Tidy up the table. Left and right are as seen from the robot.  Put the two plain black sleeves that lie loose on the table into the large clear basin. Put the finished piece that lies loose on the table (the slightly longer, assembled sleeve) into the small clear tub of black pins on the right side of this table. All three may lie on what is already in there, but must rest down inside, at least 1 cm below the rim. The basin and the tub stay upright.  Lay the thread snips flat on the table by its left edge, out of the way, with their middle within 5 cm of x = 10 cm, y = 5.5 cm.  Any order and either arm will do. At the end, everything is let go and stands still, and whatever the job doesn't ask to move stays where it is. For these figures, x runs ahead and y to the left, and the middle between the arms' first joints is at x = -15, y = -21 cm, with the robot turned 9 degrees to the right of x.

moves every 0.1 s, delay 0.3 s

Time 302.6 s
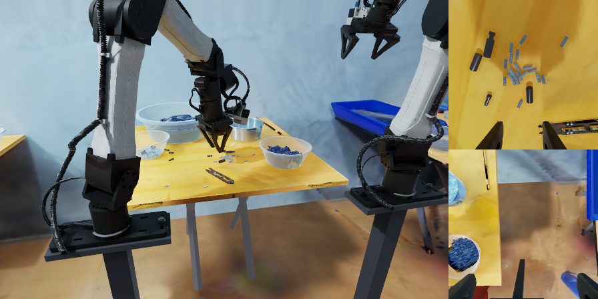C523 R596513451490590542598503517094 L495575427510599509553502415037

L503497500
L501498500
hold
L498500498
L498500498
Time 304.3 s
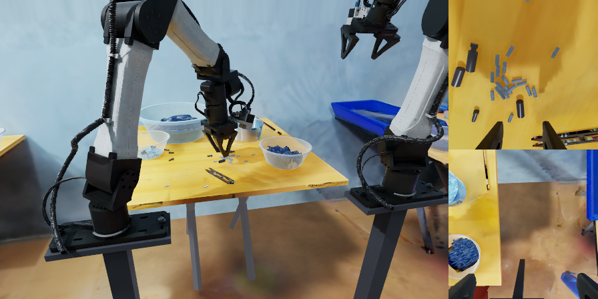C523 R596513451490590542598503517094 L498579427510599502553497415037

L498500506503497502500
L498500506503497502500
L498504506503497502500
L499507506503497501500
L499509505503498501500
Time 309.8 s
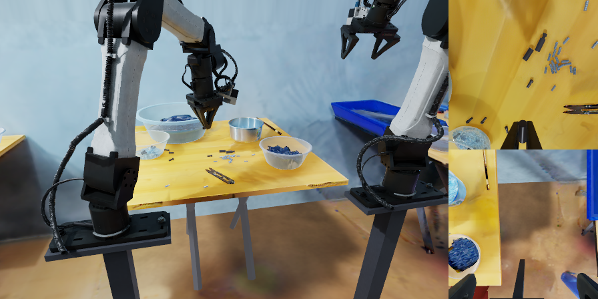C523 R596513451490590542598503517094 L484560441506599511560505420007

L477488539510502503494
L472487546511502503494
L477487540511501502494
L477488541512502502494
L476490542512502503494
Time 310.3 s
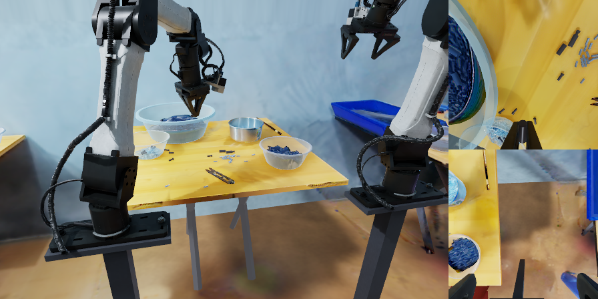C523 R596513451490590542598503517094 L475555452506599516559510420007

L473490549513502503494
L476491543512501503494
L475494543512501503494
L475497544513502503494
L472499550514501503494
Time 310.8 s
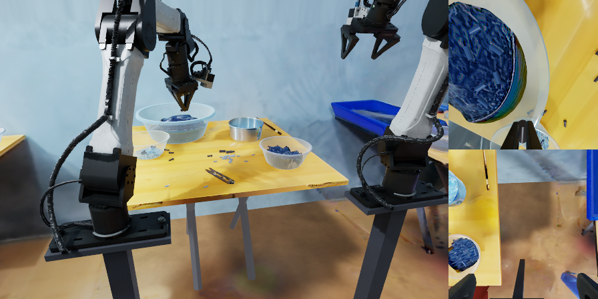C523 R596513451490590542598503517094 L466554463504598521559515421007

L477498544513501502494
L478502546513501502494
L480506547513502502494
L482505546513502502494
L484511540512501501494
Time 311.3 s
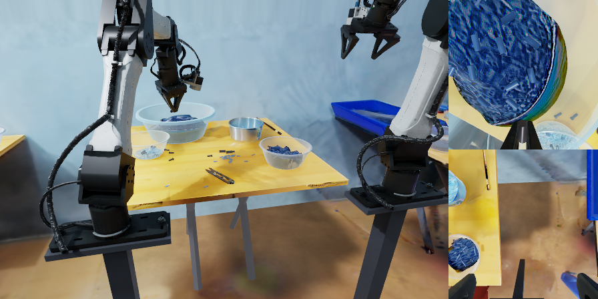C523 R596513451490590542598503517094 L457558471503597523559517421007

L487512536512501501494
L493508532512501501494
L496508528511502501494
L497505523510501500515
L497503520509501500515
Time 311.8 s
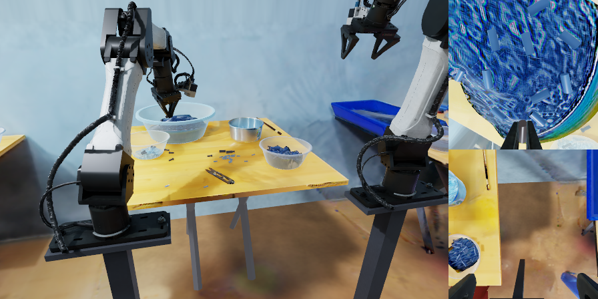C523 R596513451490590542598503517094 L452565479502597525559519421007

L498501519509501500512
L497499519509501500500
L497497518508501500500
L497495518508501500500
L498485516508500500500
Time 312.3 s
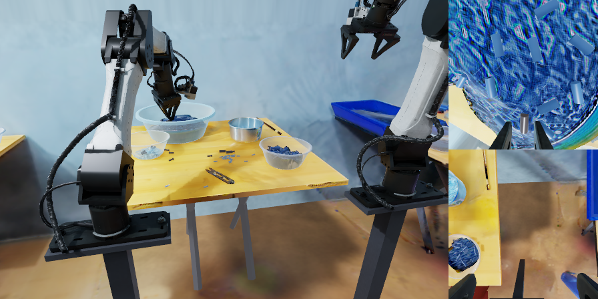C523 R596513451490590542598503517094 L452567480502596527558521421021

L499475515508500500500
L499464511507500500500
L499455506507500500500
L499458499506500500500
L499462493504500500500
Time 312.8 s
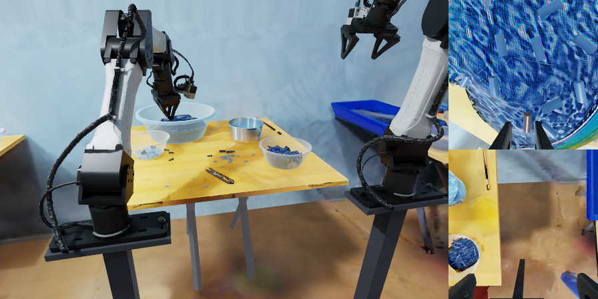C523 R596513451490590542598503517094 L451564481502596529558522422021

L499466495505500500500
L499464501508500500500
L499463507511500500500
L499463509512500500500
L499464510512500500500
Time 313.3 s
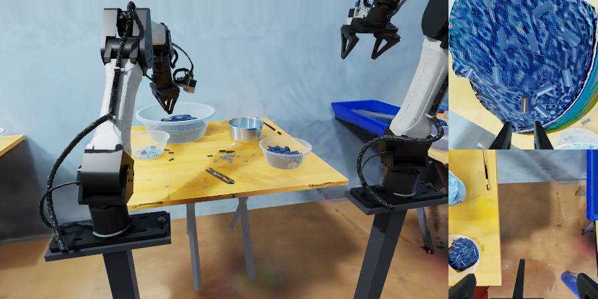C523 R596513451490590542598503517094 L451560477502597524558519421021

L499467510511500500500
L499471509510500500500
L499480508507500500500
L499490508505500500500
L499497507503500500500
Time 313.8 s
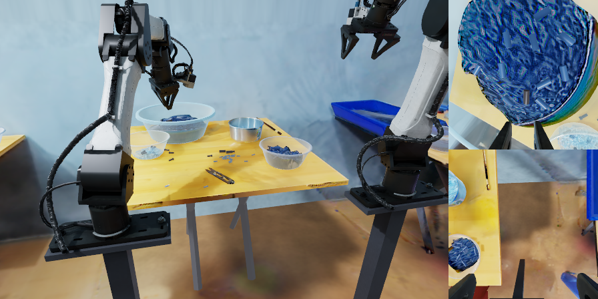C523 R596513451490590542598503517094 L451554477502596529558523422021

L500501504
L500502503
L500502502
L500502501
L500502500
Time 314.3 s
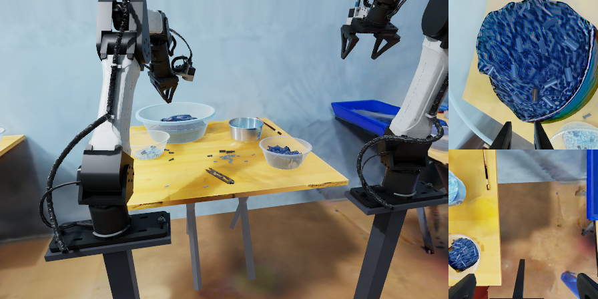C523 R596513451490590542598503517094 L451551479502594533558526423021

L500503500
L500503500
L500503500
L500503500
L500503500
L500503500
L500502500
L500502500
L500502500
L500502500
L511489493499503500500
L522476486499506499500
L533474478498508499500
L541476470497509499500
L546477465496509498500
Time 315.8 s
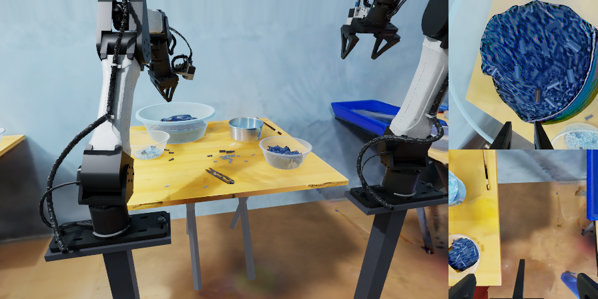C523 R596513451490590542598503517094 L451548480502594535557528423021

L533480469497506498500
L530491468496505498500
L532503466494505498500
L538510464493505498500
L534505473496504498500
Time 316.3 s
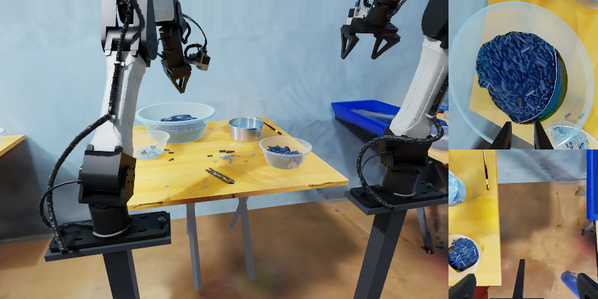C523 R596513451490590542598503517094 L465540473506593535548528417021

L533505476497504497500
L531508478498504497500
L534514474497504497500
L529510479497503497500
L531512480497504497500
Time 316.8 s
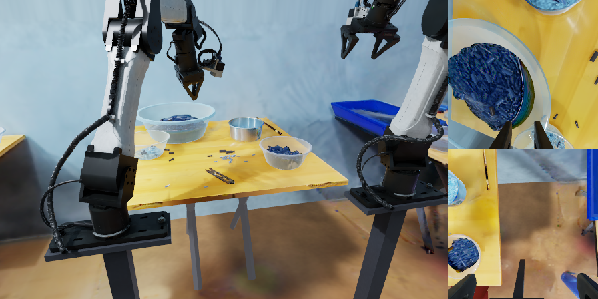C523 R596513451490590542598503517094 L476546464508596527542521412021

L530515481496504497500
L531524476494505497500
L527518478495504497500
L526521479493504497500
L526524480493504497500
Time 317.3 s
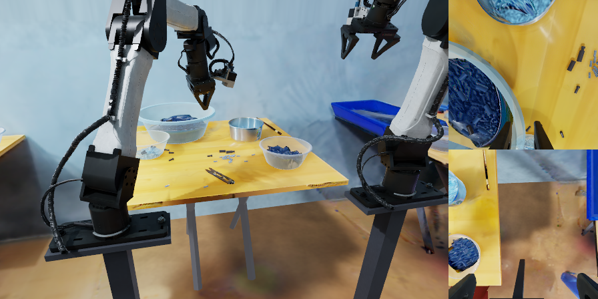C523 R596513451490590542598503517094 L486554457510597521535516408021

L527531478491504498500
L524533477490504499500
L521534480490503499500
L516535482490502500500
L513535482489501500500
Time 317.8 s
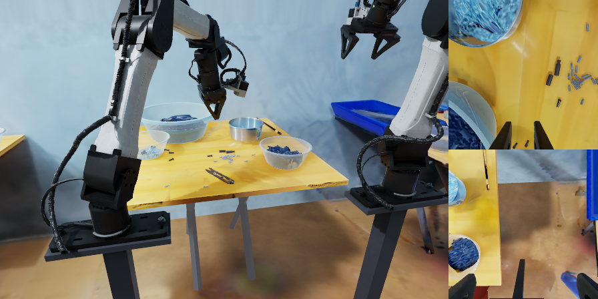C523 R596513451490590542598503517094 L495559452513598516528512405021

L512533482490501500500
L511530482491500500500
L510527483491500500500
L509525484491500500500
L508525484491500501500
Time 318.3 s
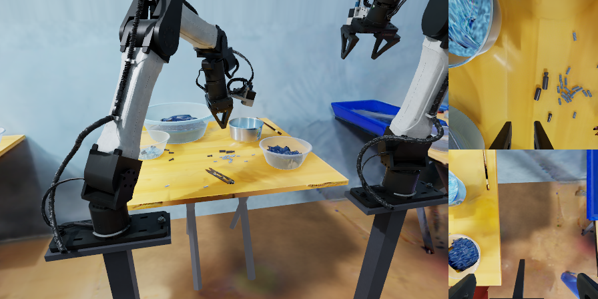C523 R596513451490590542598503517094 L499566450514598511525507403021

L508525484492500501500
L508523484492500501500
L507521484492500500500
L505520484492500501500
L503519485493500501500
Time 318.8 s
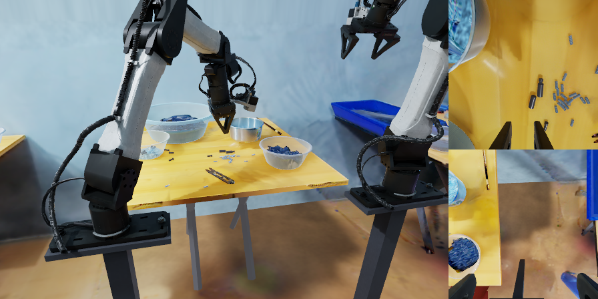C523 R596513451490590542598503517094 L501569449514599509524505403021

L503518485493499501500
L503518485493500501500
L503517485493500501500
L502515487493500501500
L501510491495499501500
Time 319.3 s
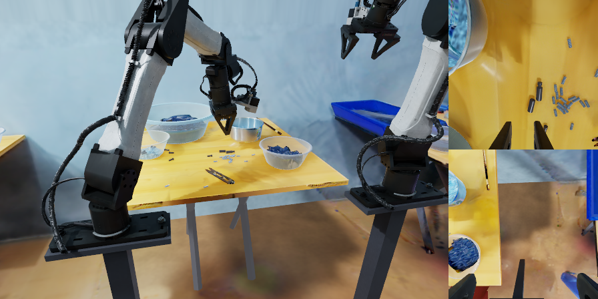C523 R596513451490590542598503517094 L502570449514599508524504403021

L500504495
L499500497
L499499498
L499499498
L499499498
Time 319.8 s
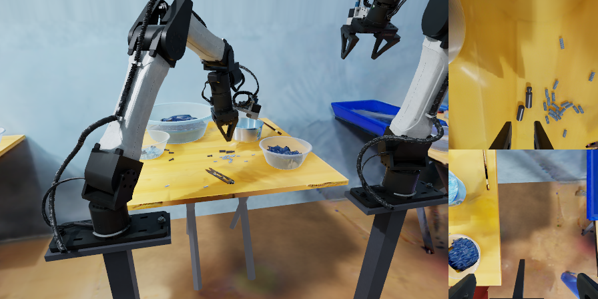C523 R596513451490590542598503517094 L503574446513599503525500403021

L499499498
L499499498
L499499498
hold
hold
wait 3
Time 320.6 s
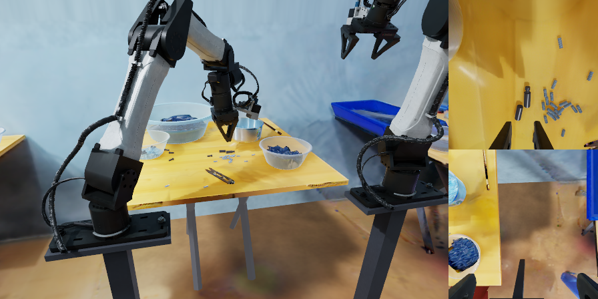C523 R596513451490590542598503517094 L503574446513599502525499403021

L501504499501501500500
L502508498
L504510498
L506505504503501498500
L506504508504501498500
L505504510505501498500
L505507509504501498500
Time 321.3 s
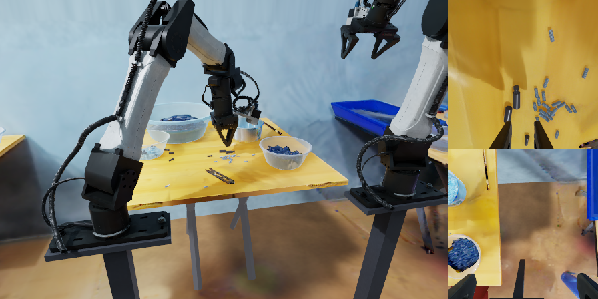C523 R596513451490590542598503517094 L502578442511599499523496403021

L504509508503501498500
L505508508503501498500
L504507508503501498500
L504506507503501498500
L504505507503501499500
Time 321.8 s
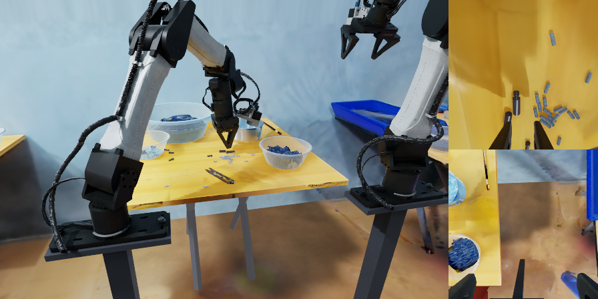C523 R596513451490590542598503517094 L503579443512599500523497403021

L504504506
L504503507
L503503506
L501503504
L500502502
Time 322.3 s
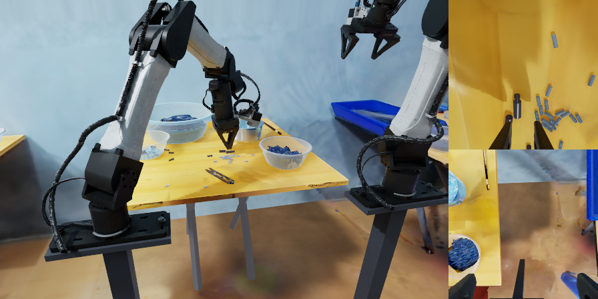C523 R596513451490590542598503517094 L503579443513599502523499403021

hold
hold
hold
L499504500
L500507500
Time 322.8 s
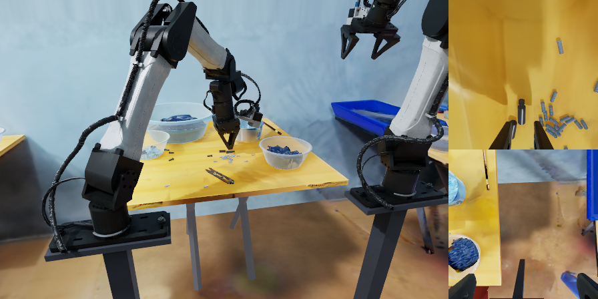C523 R596513451490590542598503517094 L504580444513599503523500403021

L500509500
L500510500
L501509501
L502508502
L502505502
L501503501
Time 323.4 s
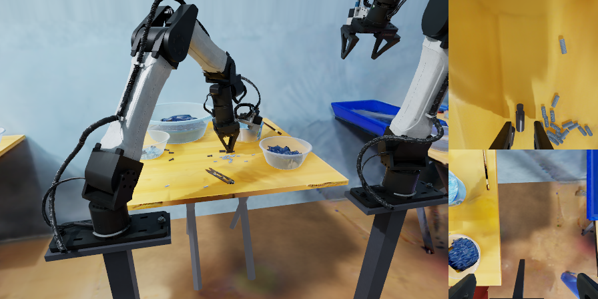C523 R596513451490590542598503517094 L504583444513599502523499403021

hold
hold
L500501500500500500479
L500501500500500500479
L500501499499500500493
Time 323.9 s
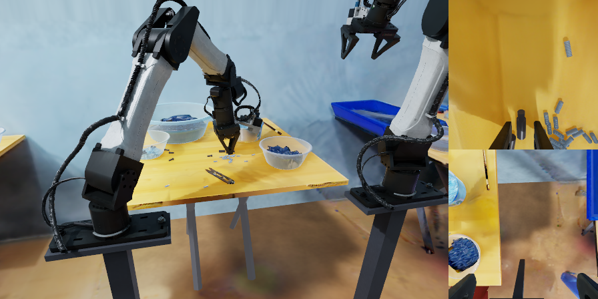C523 R596513451490590542598503517094 L504584444513599502523499403021

L500501498499500500494
L500501498499500500494
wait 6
L500484498
L501467498
L509448494500500502494
L519431493
L533431486503499502494
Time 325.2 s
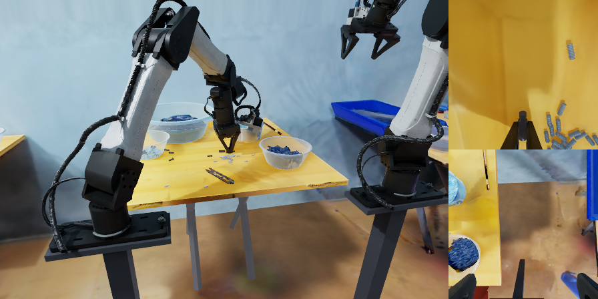C523 R596513451490590542598503517094 L504584444513599501523499403007

L539438477502497504494
L537455475501496505494
L532473476501494506494
L525489480500493507494
L522500484500492508494
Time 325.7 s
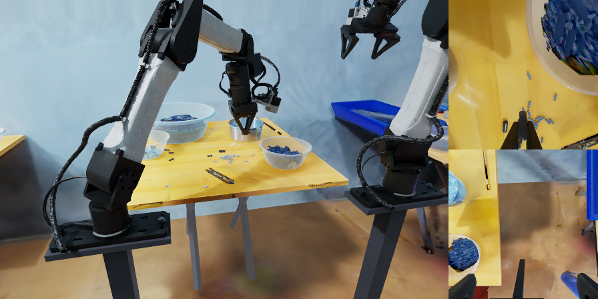C523 R596513451490590542598503517094 L521563439515599503517501401007

L526502488502493506494
L526501490504494505494
L525506492505494504494
L524511494505494503494
L514506500505494502494
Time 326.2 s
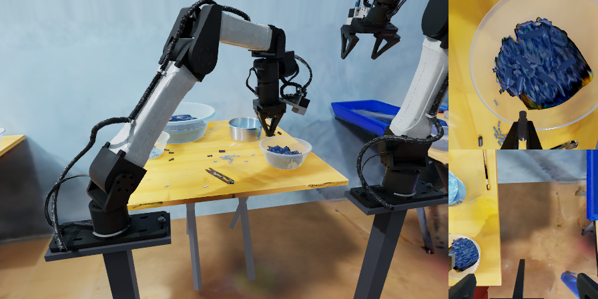C523 R596513451490590542598503517094 L535566428508600499518498402007

L511507506506494501494
L510507511507495499494
L508506514508495498494
L506508512507496499494
L503505511506497500515
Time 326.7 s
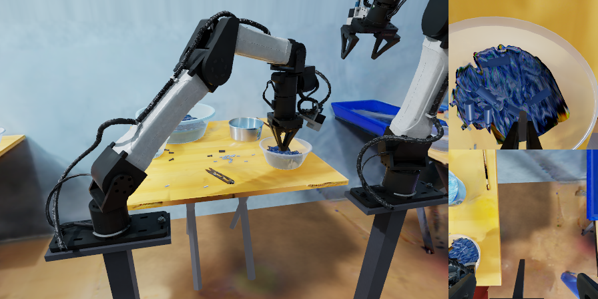C523 R596513451490590542598503517094 L542573423504600498520497402007

L502500511506497499515
L501497511506497499511
L500496510506497500500
L499494510505497500500
L499493510505497500500
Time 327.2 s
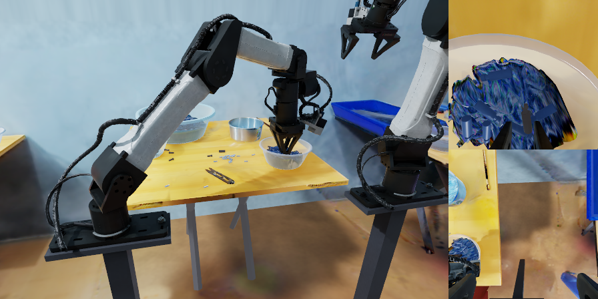C523 R596513451490590542598503517094 L543576423505600499520498402021

L497479508505497500500
L495464507505498500500
L490452502505498500500
L485444497505498499500
L484454496504498500500
